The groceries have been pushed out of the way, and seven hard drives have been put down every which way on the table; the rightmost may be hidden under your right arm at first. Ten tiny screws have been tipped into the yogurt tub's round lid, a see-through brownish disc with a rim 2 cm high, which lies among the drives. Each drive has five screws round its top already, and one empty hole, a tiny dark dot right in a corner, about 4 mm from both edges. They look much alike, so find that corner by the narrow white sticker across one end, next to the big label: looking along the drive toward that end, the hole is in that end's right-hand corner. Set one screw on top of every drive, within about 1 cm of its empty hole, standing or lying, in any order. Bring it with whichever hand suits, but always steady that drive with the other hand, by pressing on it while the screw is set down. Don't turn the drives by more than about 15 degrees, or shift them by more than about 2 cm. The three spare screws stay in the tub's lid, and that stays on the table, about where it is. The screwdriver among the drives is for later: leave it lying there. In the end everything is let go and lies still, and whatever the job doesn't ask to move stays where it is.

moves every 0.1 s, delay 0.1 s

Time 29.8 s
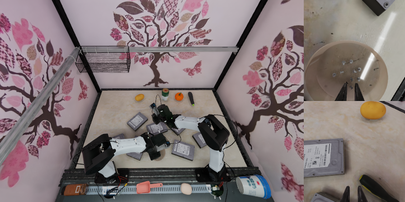C550 R500699377447561558573498569012 L507715311523597508536498407013

L489514496498500505500
L490513496498500505500
L490514496498500505500
L490514495498500505500
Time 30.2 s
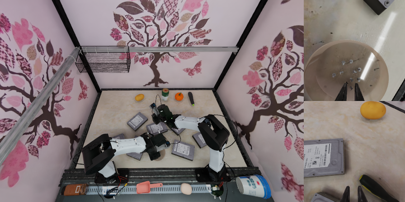C550 R500699377447561558573498569012 L507715311523597508536499407013

L491512496498500505500
L494506498499500503500
L497502499
L497502499
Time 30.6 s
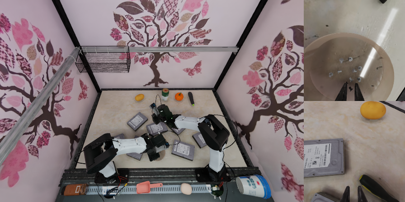C550 R500699377447561558573498569012 L505718310520598506536498407013

L497502499
L497502499
L497502499
L497502499500500501488
L497501499500500501488
L497501498
L498501498
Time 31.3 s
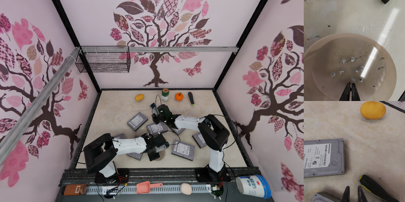C550 R500699377447561558573498569012 L505718310520598507536499407005

L498501498
L498501498
L498501498
L498501498
L498501497
L498501497
L504490501500500498497
L510479504501500496497
L515459507503500492497
L522440511506499488497
L511428517507496485497
L494426518507492485497
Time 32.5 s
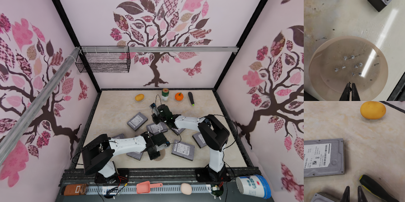C550 R500699377447561558573498569012 L507711311522597508536500407005

L462446521505483491497
L441464523502477496497
L428481524499470500497
L420495523497466502497
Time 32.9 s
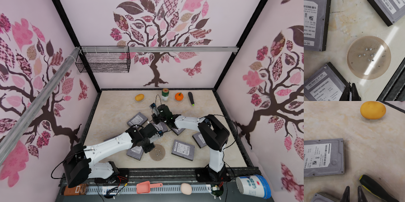C550 R500699377447561558573498569012 L495695319528594519553501415005

L423499520496464502497
L427498519497463502497
R497491503501500502500 L433495518497463501497
R494481505503500504500 L436495517497462500497
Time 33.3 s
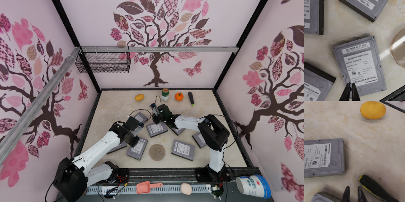C550 R500699377447561558573498569012 L468696327515596522582500443005

R482473499505497505500 L436496515497462500497
R471465493506494507500 L437495515498462500497
R453472476505489506500 L437497513497462500497
R442481462504486505500 L437498513497462500497
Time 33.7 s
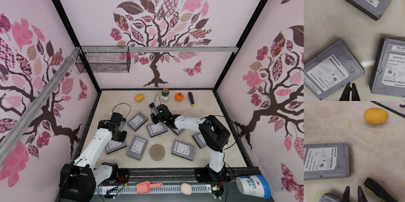C550 R496695375443559558570498571012 L446698330504598519599499483005

R434493448502483503500 L436498512497463499497
R430500442501482502500 L436499512496464499497
R431508442500482501500 L445501510496470499497
R433520442499483498500 L455503509496475499497
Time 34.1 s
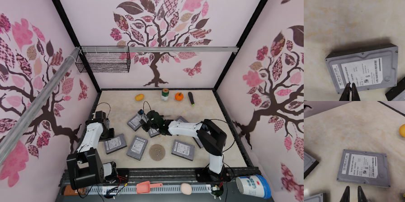C550 R475691356431555546555498584012 L424702331499600508597499525005

R439530442498484496500 L471502509498484499497
R443533442497485495500 L482501510499490500497
R455531452497488495500 L490498510501495500497
R464529463498491495500 L494496510502497501497
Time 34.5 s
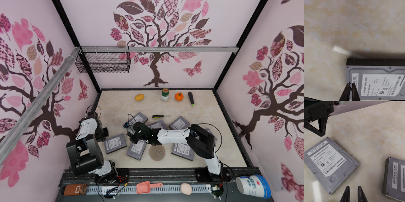C550 R455697334424557531537499593012 L416707330501600499592499540005

R478526481498495496500 L494493510503497501497
R486524493499498496500 L494492511504498502497
R493522500499499496500 L494491511505498502497
R495519502499500496500 L495490511505498502497
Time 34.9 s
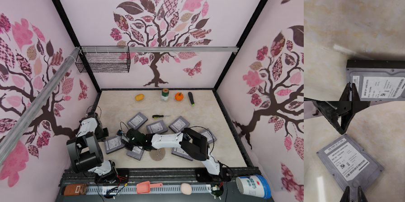C550 R449701326423559526531499595012 L416708330502600497592499540005

R496516502499500497500 L495490511505498502497
R496514502 L495490511505498502497
R496513502 L495492509504498502497
R496513502 L497494506503498501497
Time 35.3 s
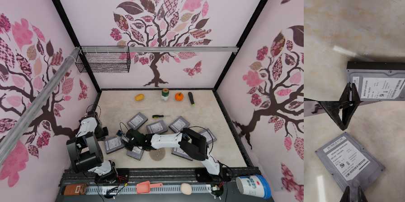C550 R449702326424560525531499595012 L415707332501600499591499541005

R496513502 L499496502
R497512501 L499497501
R499509501 L500498501
R499503501 L500498501
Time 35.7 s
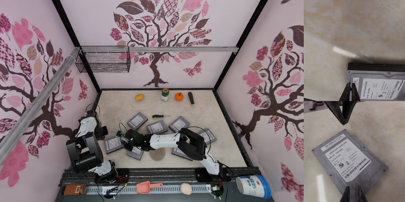C550 R448706327425561525531499595012 L414706332501600500591499542005

R499498501
R499497501
hold
hold
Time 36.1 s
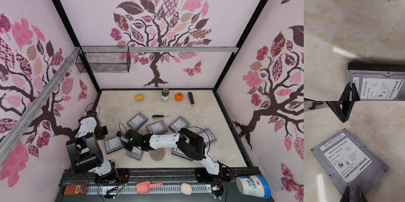C550 R448706327425562525531499595012 L414706333500600501591499542005

hold
R500504500500500499500 L500501500
R500508499499500498500
R501512499 L499504500
R502516499499500496500 L498508501499500501497
R502516499499500496500 L498511501
R502514498499500497500 L499514499
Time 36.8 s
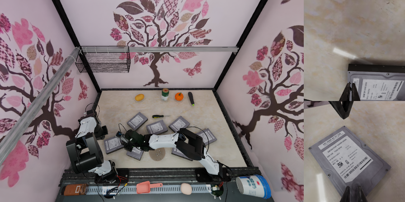C550 R448708327426563525531499595012 L414706333500600502591499542005

R502512499 L500517497497500500497
R502511499499500498500 L501519494495500499497
R503514498499500497500 L502520492495500499497
R503518498499500496500 L502518492495500499497
